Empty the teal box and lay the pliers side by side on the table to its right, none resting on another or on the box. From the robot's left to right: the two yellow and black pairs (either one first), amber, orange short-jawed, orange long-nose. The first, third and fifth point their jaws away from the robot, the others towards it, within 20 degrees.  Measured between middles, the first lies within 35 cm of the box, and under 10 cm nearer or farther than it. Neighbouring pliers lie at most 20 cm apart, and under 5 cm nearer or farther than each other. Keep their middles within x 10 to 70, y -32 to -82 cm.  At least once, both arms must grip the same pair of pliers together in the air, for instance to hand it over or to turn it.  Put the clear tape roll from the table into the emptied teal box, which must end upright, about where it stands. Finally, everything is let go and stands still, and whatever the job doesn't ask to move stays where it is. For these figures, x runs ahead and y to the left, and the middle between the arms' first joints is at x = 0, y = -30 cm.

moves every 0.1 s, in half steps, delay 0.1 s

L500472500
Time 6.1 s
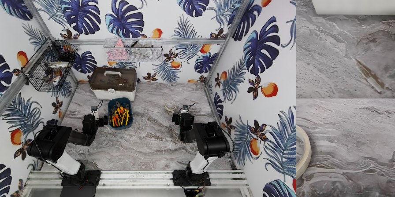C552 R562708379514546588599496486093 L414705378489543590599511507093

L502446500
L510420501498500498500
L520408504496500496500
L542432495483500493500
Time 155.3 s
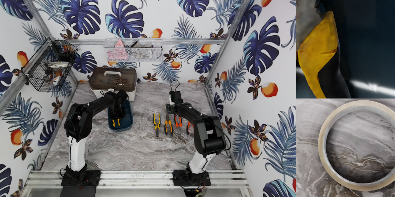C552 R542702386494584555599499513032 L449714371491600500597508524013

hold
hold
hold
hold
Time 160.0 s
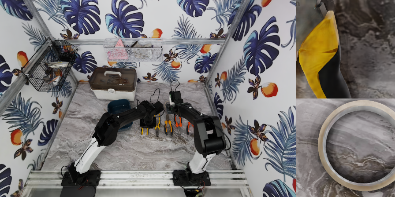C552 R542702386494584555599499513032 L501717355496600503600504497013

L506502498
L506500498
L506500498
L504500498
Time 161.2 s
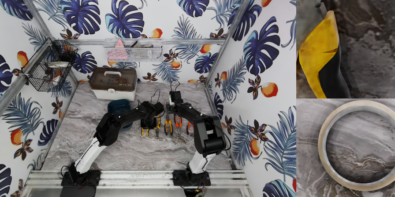C552 R542702386494584555599499513032 L502718355496600501600504498013

R464524549 L500502500500500500511
R460528553 L496502502
R470532554504504502500 L492474505
R478536556506504502500 L490446505
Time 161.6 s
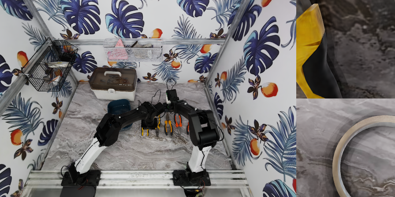C552 R537707392493585552599500514032 L503718354497600501600503497025

R490534547508504501500 L482424503502498502500
R495530542508504499500 L470416498502500504500
R498516532508502499500 L461430493501500508500
R502508532508502499500 L444418496506500504500
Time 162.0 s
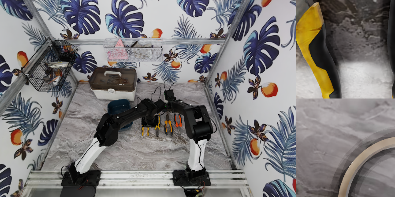C552 R535715398493585552599500513032 L504710355498600502600502497025

R504508530508502499500 L430408503512500501500
R504506526506502500500 L434422505512500501500
R497508518 L425438516516500499500
R493506515506500498500 L413462517516502501500
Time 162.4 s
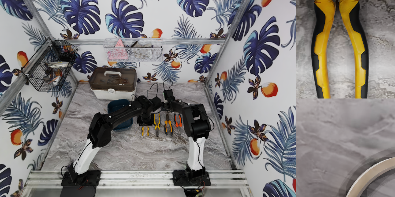C552 R534717401493584553599500513032 L498701353498600504600502496025

R493504515 L423478512512500503500
R499504512 L429464520518502499500
R501504508 L431456521522502496500
R500504506 L413456517522504496500
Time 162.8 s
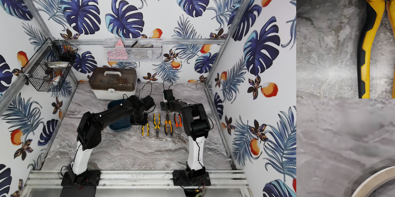C552 R534717402493584554599500513032 L486698353497600507600503494025

R500504506 L407454519524502496500
R500504506 L405458521526502496500
R500504504 L407464519526504498500
L409470519524504498500
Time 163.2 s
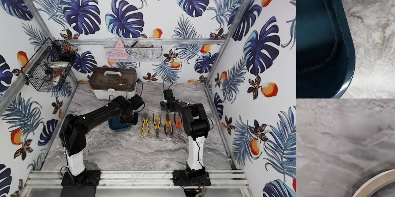C552 R534717403493583555599500513032 L472693352499599514600502493025

L409474519524504498500
R500504498 L407476519524504498500
R500504496 L407478515526506498500
R500504496 L409476515526506498500
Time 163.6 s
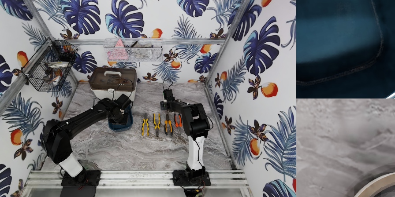C552 R534717403494583556599499512032 L459691353501598522600501492025

R500504496 L409478515526506500500
R500504496 L411478517524506500500
R500504496 L409480515524506500500
R500504496 L411480513524506500500
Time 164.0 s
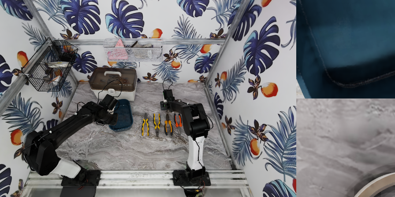C552 R534717403494583556599499512032 L445688354502595530600501490025

R500504496 L413482511524508498500
R500504496 L418482508522510498500
R500504496 L418482508522510496500
R500504496 L420480508522512496500
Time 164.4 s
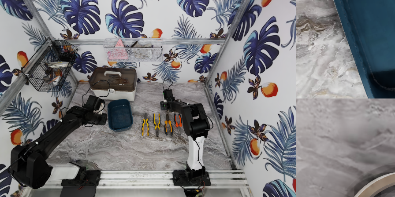C552 R534717403494583556599499512032 L430686355502592538600501490025

R500504496 L422480506522512496500
R500504496 L430480507522514498500
R500504496 L442482506520514498500
R500502498 L454484506518514499500
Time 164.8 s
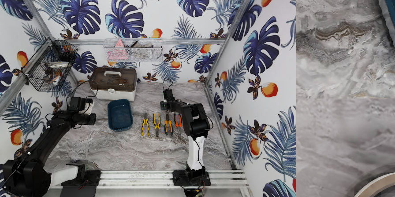C552 R534717403494583556599499512032 L416684355504589545599501489025

R500504496 L474488504514512499500
R500504496 L478488504514510499500
R500504498 L480490504514508497500
R500504498 L474490504514504497500
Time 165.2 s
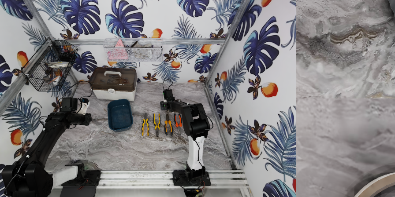C552 R534717403494583556599499512032 L410683355506588548599501485025

R500502498 L478490504514504499500
R500502498 L482490503512504499500
R500502498 L484490503512504499500
R500502498 L482490503512504497500
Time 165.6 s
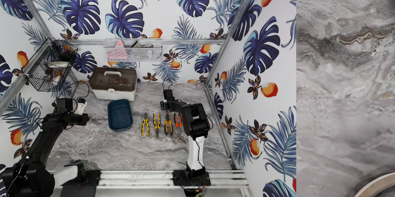C552 R534717403494583556599499512032 L407682356507587550599501484025

L482490503512502499500
L488490503512502499500
L494490502510502499500
L498492502510502499500
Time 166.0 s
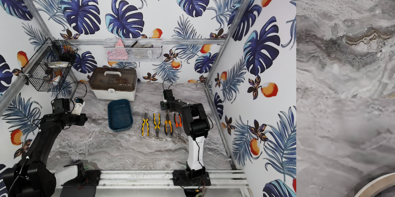C552 R534717403494583556599499512032 L405682356508586551599501483025

L496492502510500499500
L496492502510500499500
L496494502508500499500
L498494502508500499500
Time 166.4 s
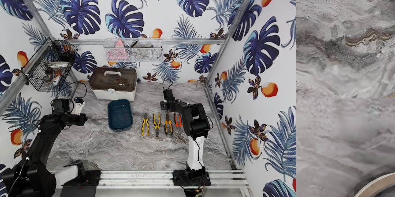C552 R534717403494583556599499512032 L405682356508585552599501483025

L498496504
hold
hold
hold
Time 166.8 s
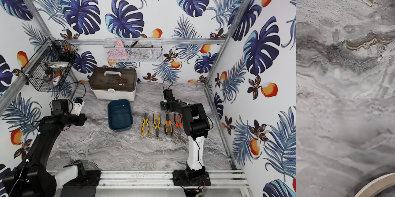C552 R534717403494583556599499512032 L404681356508583554599501483025

hold
hold
R500502498498500500468
R500502498498500500468
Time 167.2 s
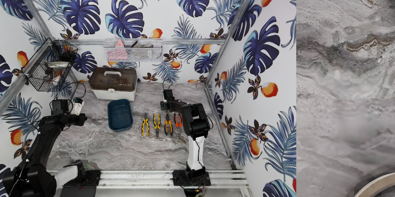C552 R534717403494583556599499513022 L404681356509583555598501483025

R504502498498500500488
R508502499498502500493
R508502499498502500493
R508502499498502500493
R508502497
R506502498
R504502498
R502502498
hold
R496474496
R488446495500498500493
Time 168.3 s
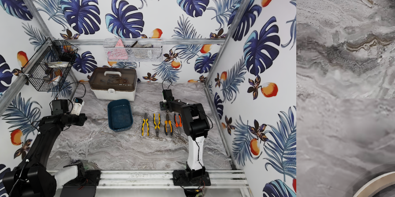C552 R533717403493583555599499514008 L404681356509583555598501483025

R465430489500492500493
R449418486504490502493
R423412484508484503493
R409406489514482505493
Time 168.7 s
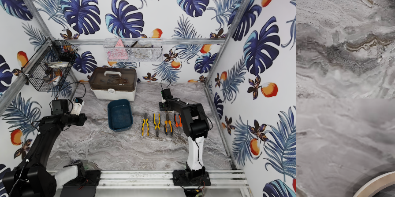C552 R530717399494588548599498517008 L404681356509583555598501483025

R404400499521482506493
R406398505523484508493
R406398507525484510493
R406398507525486510493
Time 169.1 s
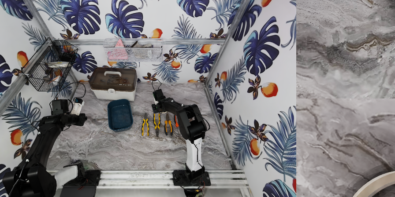C552 R518714393490589544596498527008 L404681356509583555598501483025

R406398505523486510493
R406396505523486512493
R406398505523486512493
R408406501521486512493
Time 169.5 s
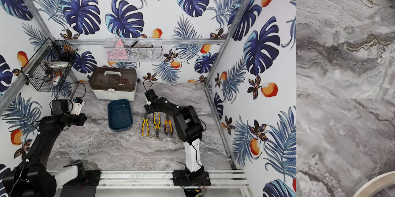C552 R505710390484589543593498537008 L404681356509583555598501483025

R406410499521486510493
R404414497519484511493
R404422497519484511493
R405432495517486511493
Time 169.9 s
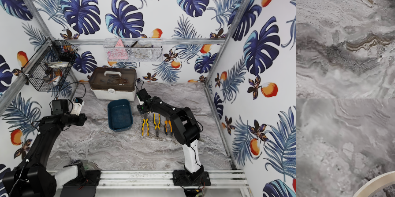C552 R490702386478587544588499547008 L404681356509583555598501483025

R407444493513486509493
R407448491513484507493
R403448491513484509493
R403448489513484509493
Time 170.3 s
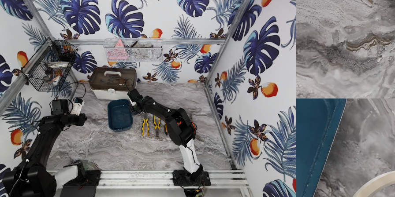C552 R479700383474587542584499555008 L404681356509583554598501483025

R401452490513484509493
R401454488513482509493
R403458485511482511493
R403458485511482511493
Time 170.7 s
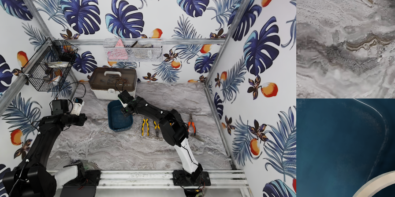C552 R463698378469587539577499563008 L404681356509583554598501483025

R401462486511482511493
R398468484511480511493
R415494485511482511493
R433516489511486511493
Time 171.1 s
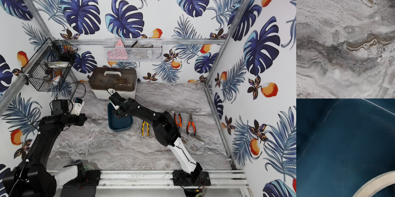C552 R451700375466587536571499570008 L404681356509583554598501483025

R454530500511492511493
R465530511511496513493
R467522515513498515493
R465496517513498517493
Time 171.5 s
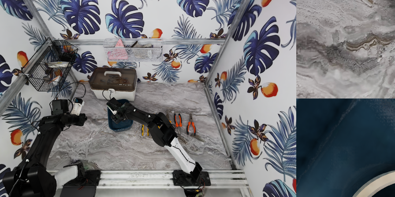C552 R448709372467588533569498573008 L404681356509583554598501483025

R463484519516498519493
R461480519516498519493
R465486517514498519493
R467484515513498517493
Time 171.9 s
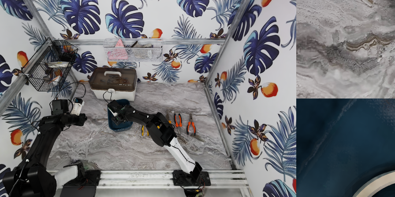C552 R448714372466588534569498573008 L404681356509583554598501483025

R469484514513498515493
R469484514513498515493
R471488512511498513493
R475488510509498513493
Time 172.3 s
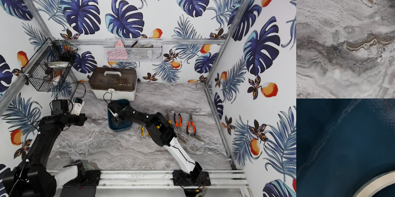C552 R447716373465587535569499573008 L404681356509583554598501483025

R477492508509496511493
R479498508509498511493
R480496506507498510493
R482496505507498508493
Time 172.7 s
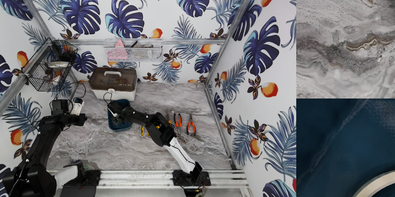C552 R446716373463585537569499573008 L404681356509583554598501483025

R484496503504498506493
R484496503504498506493
R484496503504498506493
R484496503504498506493
R486496503504498506493
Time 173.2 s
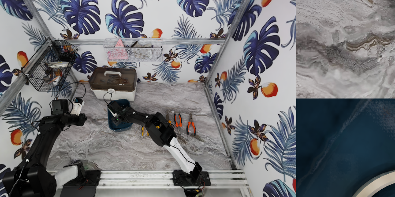C552 R445716374463585537569499573008 L404681356509583554598501483025

R488494501504498506493
R492496499
R494496498
R496496496
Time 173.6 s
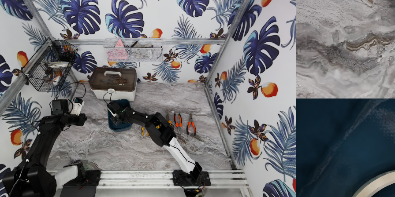C552 R444716374461584538568498573008 L404681356509583554598501483025

R498496496
R500496496
R500496496
R500498496
